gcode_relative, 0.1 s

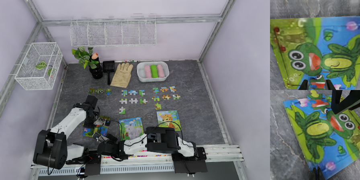R 107 204 18, 57 56 -60, 79 -57 22, 0. L 193 259 47, 5 -1 -100, -97 22 -6, 23. Camera -144 12 970, 53 -1 -85, -3 -100 0

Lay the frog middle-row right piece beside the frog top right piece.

T1 G91 G1 X0.6 Y-0.2 Z0.0
T2 G91 G1 X0.5 Y-4.6 Z-0.5 A-0.1 B-0.6 C0.0 S23.2
